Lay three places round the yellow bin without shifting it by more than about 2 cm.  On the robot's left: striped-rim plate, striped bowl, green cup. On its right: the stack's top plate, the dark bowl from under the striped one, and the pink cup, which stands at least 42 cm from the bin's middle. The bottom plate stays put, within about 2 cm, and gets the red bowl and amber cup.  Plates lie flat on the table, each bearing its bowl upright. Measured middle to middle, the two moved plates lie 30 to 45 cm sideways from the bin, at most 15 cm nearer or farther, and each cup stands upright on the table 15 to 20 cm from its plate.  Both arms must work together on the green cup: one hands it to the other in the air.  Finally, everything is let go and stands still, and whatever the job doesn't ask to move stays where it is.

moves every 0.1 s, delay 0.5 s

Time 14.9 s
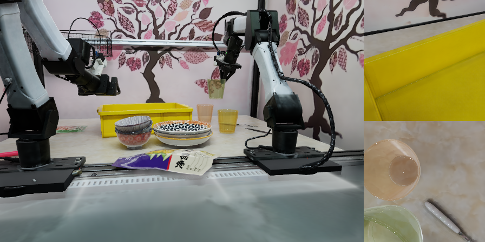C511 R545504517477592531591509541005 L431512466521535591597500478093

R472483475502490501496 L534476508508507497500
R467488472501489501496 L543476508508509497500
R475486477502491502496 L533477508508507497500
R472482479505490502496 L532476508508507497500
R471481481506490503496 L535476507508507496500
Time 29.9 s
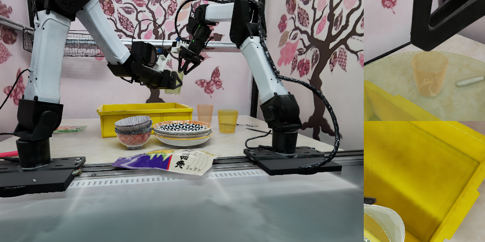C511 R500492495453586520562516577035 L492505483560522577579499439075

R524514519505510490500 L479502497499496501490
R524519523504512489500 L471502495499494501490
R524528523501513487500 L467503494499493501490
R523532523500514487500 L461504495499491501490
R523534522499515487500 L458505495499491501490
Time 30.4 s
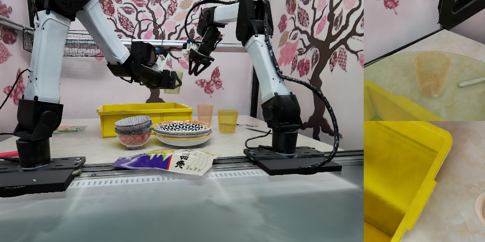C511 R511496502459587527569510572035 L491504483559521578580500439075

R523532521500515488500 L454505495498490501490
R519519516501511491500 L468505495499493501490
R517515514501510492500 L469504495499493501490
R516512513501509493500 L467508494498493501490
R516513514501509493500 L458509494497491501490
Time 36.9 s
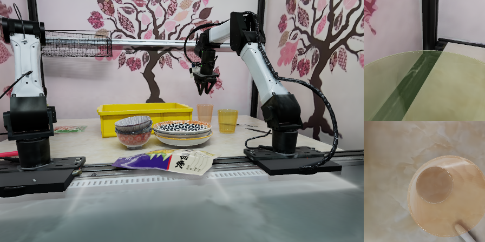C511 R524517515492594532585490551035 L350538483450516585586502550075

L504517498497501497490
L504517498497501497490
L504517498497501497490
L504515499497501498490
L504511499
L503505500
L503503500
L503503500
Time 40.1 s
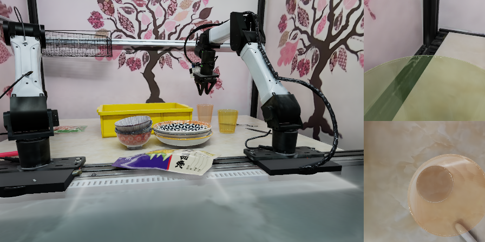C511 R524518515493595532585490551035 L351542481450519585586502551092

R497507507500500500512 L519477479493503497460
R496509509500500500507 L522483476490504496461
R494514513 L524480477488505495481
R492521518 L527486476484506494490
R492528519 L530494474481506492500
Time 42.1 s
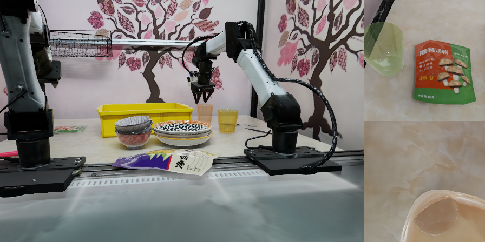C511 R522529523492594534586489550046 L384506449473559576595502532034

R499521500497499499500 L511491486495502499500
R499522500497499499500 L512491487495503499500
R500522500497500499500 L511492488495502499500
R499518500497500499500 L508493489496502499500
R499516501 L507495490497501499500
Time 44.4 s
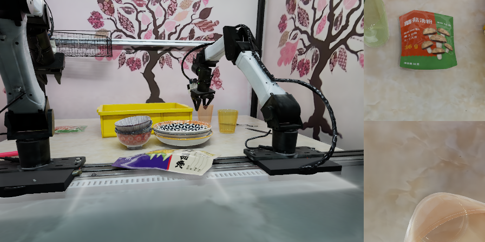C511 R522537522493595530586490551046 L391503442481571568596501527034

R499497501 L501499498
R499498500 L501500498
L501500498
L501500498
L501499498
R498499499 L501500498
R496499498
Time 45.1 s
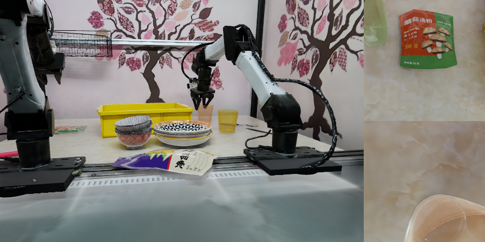C511 R522536523493595531586490550046 L391503442481571568596501527034

R496499498500499500460
R497499498500499500460
R499499499500500500474
R500499499500500500495
hold
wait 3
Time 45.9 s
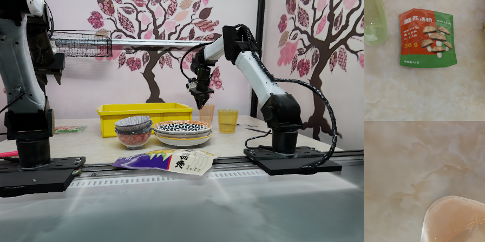C511 R520536523493595531585490551005 L391503442481571567596501526034

hold
R502493500
R504488501
R509477501
R514468501
R525464498
R539463497
R549473495497499498496
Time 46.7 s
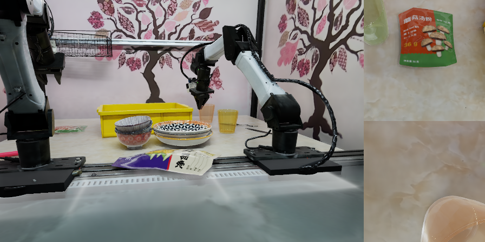C511 R520535523493595531586490551005 L392503441481571567597501526034

R552478494
R544482493
R540487493500497500496
R538493494501496501496
R536497495501496501496
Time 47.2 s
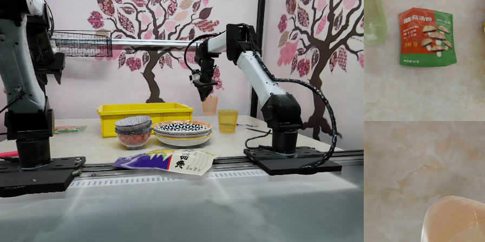C511 R527525525493594533586489549005 L392503441481571567597501526034

R534502500503496501496
R529503503504496501496
R523503503504496501496
R514497504505496502496
R510496504505497502496
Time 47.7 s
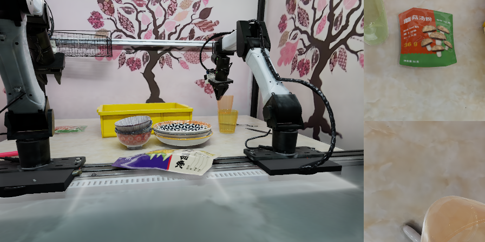C511 R545525523495596529587490549005 L392503441481571567597501526034

R508496502505497502496
R507496501504497502496
R508495501504498501496
R507492502505498501496
R505493502504498501496
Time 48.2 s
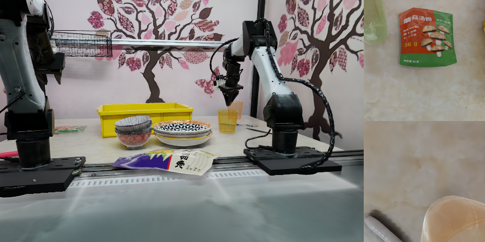C511 R556532524495596528586490549005 L392503441481571567597501526034

R504494501504498501496
R503496501503498501496
R503498499502499501496
R503498499
R503498498
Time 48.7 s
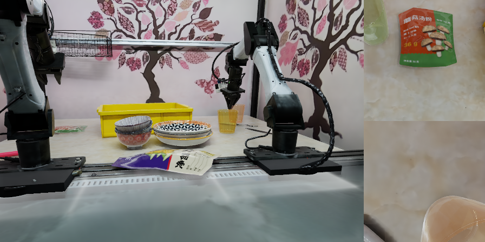C511 R558536524495596529586490550005 L392503441481571567597501526034

R503498498
R503498497
R503498497
R503498497
R503498498
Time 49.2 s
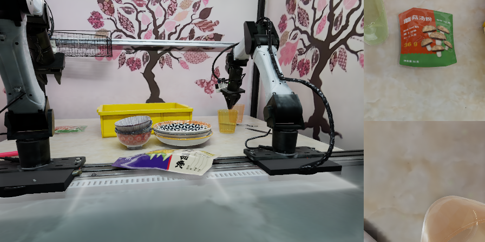C511 R558536525495595531586489550005 L392503441481571567597501526034

R503498498
R502498498
R502498498
R502498498
R502498498
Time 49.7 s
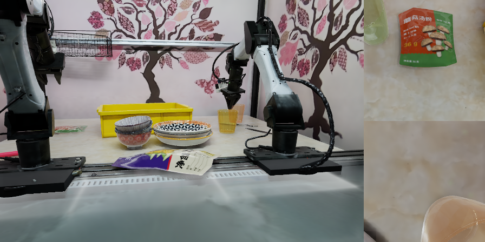C511 R558536525494595531586489550005 L392503441481571567597501526034

R502498498
R502498498
R502498498
R502498498
R502498498
R502498498
R501498498
R500498498
R500498499
R500498499
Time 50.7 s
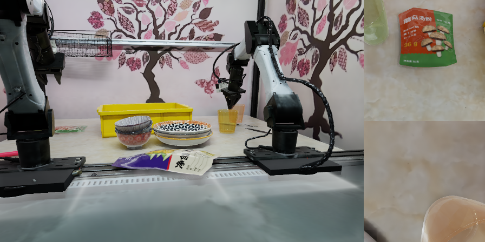C511 R558536525493595532586489551005 L392503441481571567597501526034

R500498499
R499498499
R499498499
R500498499500500500540
R500498499500500500540
R499498499500500500527
R498497500
R498497500
R498497500
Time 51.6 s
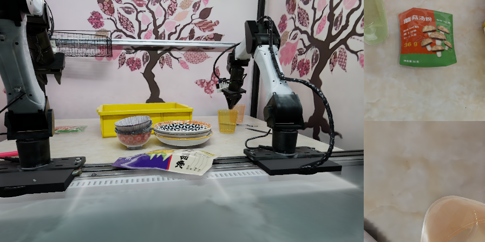C511 R559536524493595531586489551010 L392503441481571567597501526034

R498497500
R498497500
R498497500
R498493500
R498490500
R498482499
R498474499
R498464497501498501500
R498458492501497501500
R497462479500493502500
R496469467498490503500
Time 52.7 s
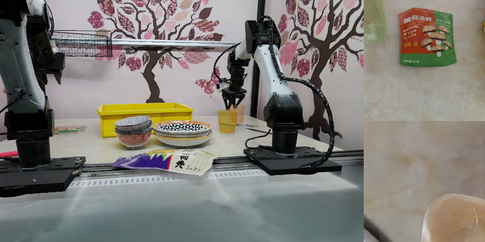C511 R559536524493595530586490551043 L392503441481571567597501526034

R496480457496486504500
R495492452493484504500
R495500455493484504500
R494503456493483504500
R493502455494483505500
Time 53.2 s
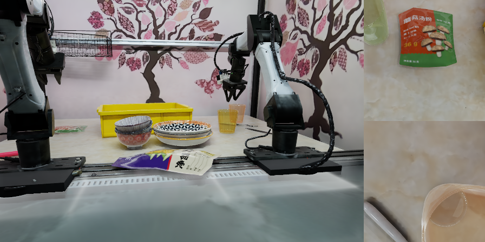C511 R559524521492594532584489553043 L392503441481571567597501526034

R493500455494483505500
R493499458495483505500
R493500463495485505500
R493502468495487505500
R494504472494489504500
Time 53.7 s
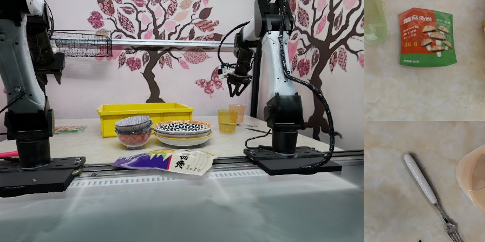C511 R558519503484596525574495567043 L392503441481571567597501526034

R495504479495491504500
R495504482495493503500
R496504483495494503500
R495504483495495503500
R496503484495495503500
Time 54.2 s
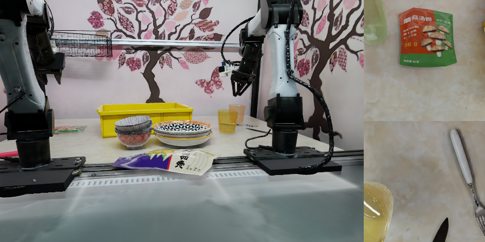C511 R558517489477595519561499579043 L392503441481571567597501526034

R496503484495496503500
R496503485495496503500
R496504485495496503500
R496504489495497503500
R496505491495498503500
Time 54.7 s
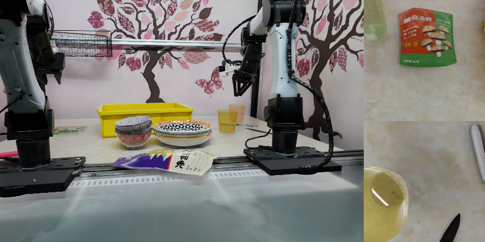C511 R557517484475595516555501584043 L392503441481571567597501526034

R497505493495499503500
R497505494495499503500
R497505494495500503500
R496505494495500503500
R496505494495500503500
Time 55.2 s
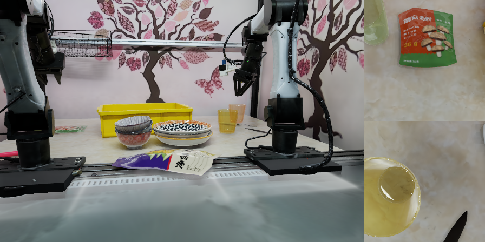C511 R557516481474595514551501586043 L392503441481571567597501526034

R496505494495500502500
R496505494495500502500
R496505494495500502500
R497505494495500502500
R497505494495500502500
R496505495496500502500
R497505496496500502500
R497505496496500502500
R497504496496500502500
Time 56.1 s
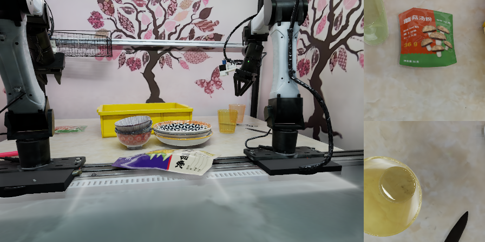C511 R557516480473595514551502586043 L392503441481571567597501526034

R497505496496500502500
R497505497497500502500
R497505497497500502500
R497504497497500502500
R497504497497500502500
R497504498497500502500
R497504498497500502500
R497504498497500502500
R497504498497500502500
R494508500497500502500
R491513503497500502500
R487522507497500501500
R484530512
R483535513
R487533514
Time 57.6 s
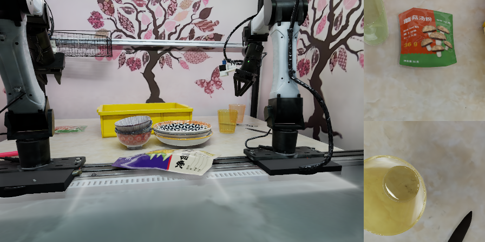C511 R557516480472595513551503586043 L392503441481571567597501526034

R492525512
R496522510
R497521507
R498520504
R498519504
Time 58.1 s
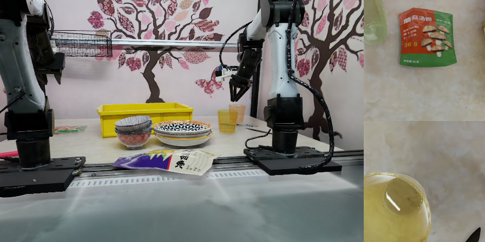C511 R552523481471595510550506586043 L392503441481571567597501526034

R498518504
R498518504
R498517503
R498517503
R498517502
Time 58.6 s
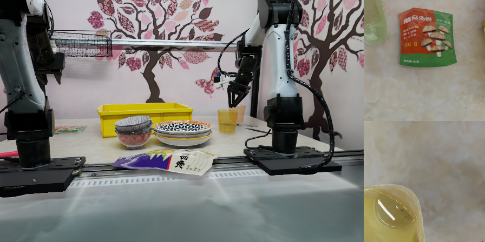C511 R551529483471595511551505586043 L392503441481571567597501526034

R498515501
R498513502
R498511502
R498510502
R498510501
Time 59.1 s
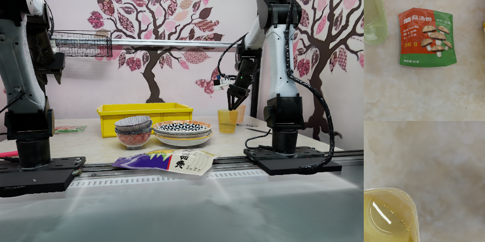C511 R551532484471595512551505586043 L392503441481571567597501526034

R498510501
R498510501
R498510500
R498510500
R498510500
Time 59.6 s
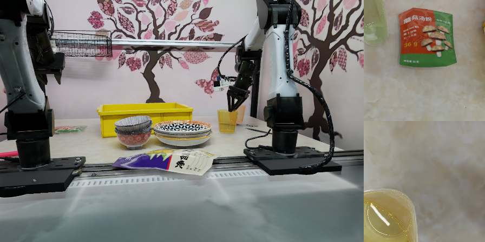C511 R551533484471595512551505586043 L392503441481571567597501526034

R498510500
R498510500
R498509500
R499506500
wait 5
R500499500500500500460
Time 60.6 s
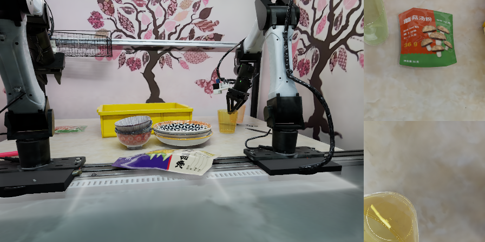C511 R551535484471595510551507586043 L392503441481571567597501526034

R500500500500500500460
R500500500500500500478
hold
hold
hold
hold
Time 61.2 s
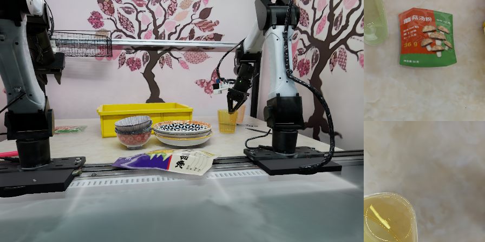C511 R551535484471595510551506586014 L392503441481571567597501526034

hold
R501494500
R501488499
R500479495500498500496
R499470491500496500496
R496464483502491500496
R493461475503487500496
R490468463504482500496
R488478455503479500496
R491489459501482500496
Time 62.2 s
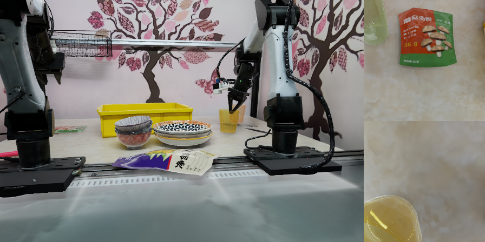C511 R551535483471595508551508586005 L392503441481571567597501526034

R491495459500481500496
R491496459501480500496
R491495463501482501496
R491493462502481501496
R491494460502480501496
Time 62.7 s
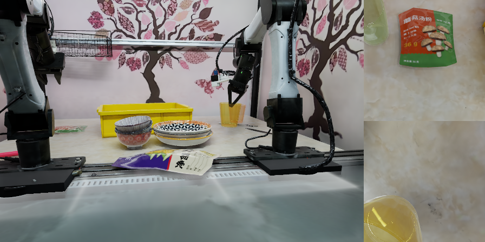C511 R548527472470595505537506593005 L392503441481571567597501526034

R492496462501482501496
R491496459501481501496
R492497459501480501496
R493497462500482501496
R494499465500484501496
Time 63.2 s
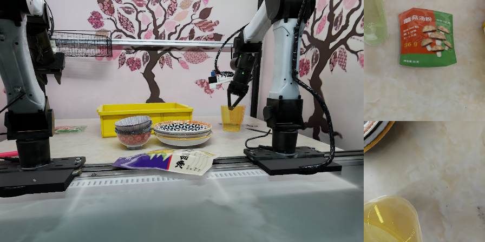C511 R545528458471596498516507599005 L392503441481571567597501526034

R495501469500486501496
R495503470500487501496
R497500480500491501496
R498502487500493501496
R499504490500495501497
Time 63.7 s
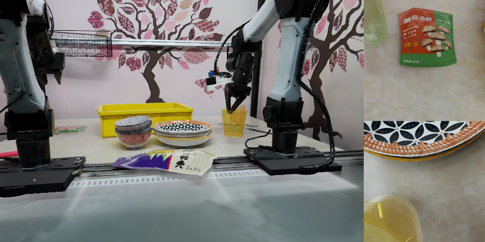C511 R541529443472596492493506600005 L392503441481571567597501526034

R498506489500495501497
R498505490501495501496
R498500494502496501496
R499500497502497501496
R500502498
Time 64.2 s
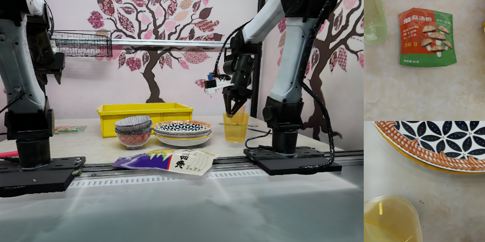C511 R540532436473595488481507598005 L392503441481571567597501526034

R500505498
R500505497
R500503497
R501503496
R501503497
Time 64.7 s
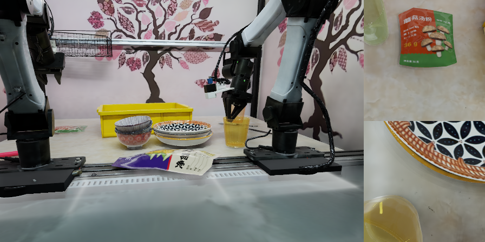C511 R539535433473595486477508597005 L392503441481571567597501526034

R500503497
R500503497
R500503497
R500503497
R501503497
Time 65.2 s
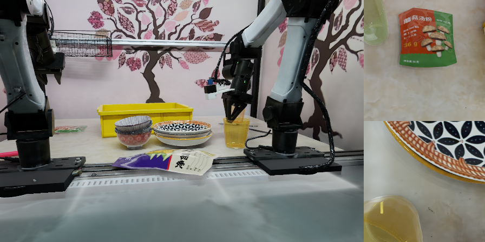C511 R539535433473595487477507597004 L392503441481571567597501526034

R500503497500499500540
R501503497500499500540
R500502497500499500527
R500500498
R500499498
R501499497
R501499497
R501499497
R501499497
R501495497
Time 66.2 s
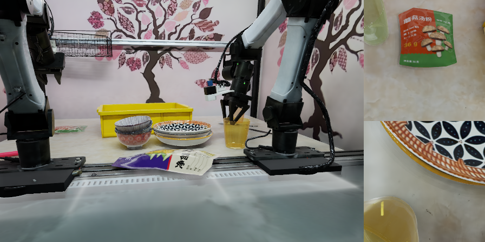C511 R539536433473595488477506597043 L392503441481571567597501526034

R501491497
R502481497
R501471498
R497461497503498500500
R493457493505497499500
R484461484507495496500
R477467479509494494500
R484478484507498494500
R482483487510500494500
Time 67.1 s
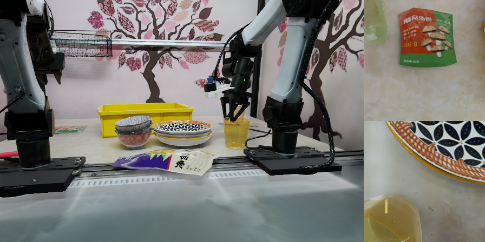C511 R539533433473595487476506597043 L392503441481571567597501526034

R479484489513501493500
R474484489514498494500
R474482494516500496500
R477483500515503497500
R479485501514503497500
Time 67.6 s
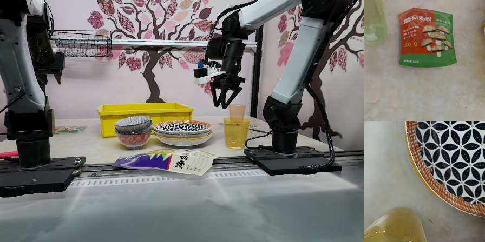C511 R530522427478597493464498593043 L392503441481571567597501526034

R480487502512503498500
R486488505510504500500
R488488505509503501500
R488488505508502501500
R487488503508501501500
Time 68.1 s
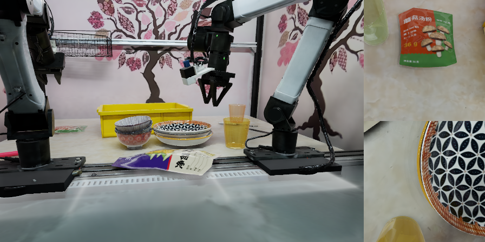C511 R521519419487599504454490589043 L392503441481571567597501526034

R488489503507501501500
R489489503507501502500
R489489503506501502500
R490489503505501502500
R492490504504502502500
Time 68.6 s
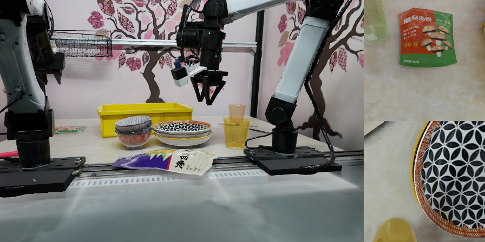C511 R516518418491599512453485587043 L392503441481571567597501526034

R495490505504502502500
R496490505503502503500
R496490504503501503500
R496491504503501503500
R496491504503501503500
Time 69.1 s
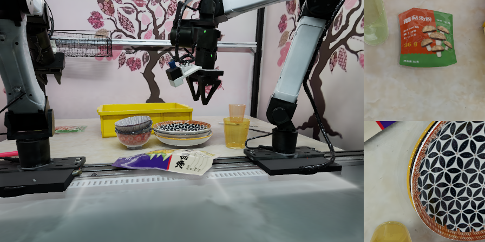C511 R513517416492598516451482586043 L392503441481571567597501526034

R496491504503501503500
R496491504503501503500
R496491504503501503500
R496491503502501503500
R497492503502501503500
R497492503502501503500
R497492503502501502500
R497492503502501502500
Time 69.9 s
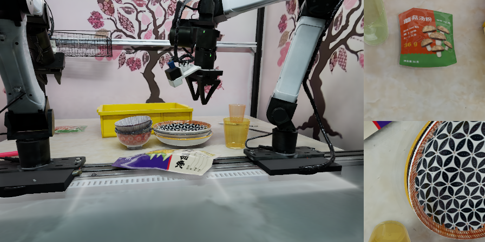C511 R513517417492598517452481586043 L392503441481571567597501526034

R497492503502501502500
R498493502
R498494502
R498495502
R499496501
R499496501
R499496501
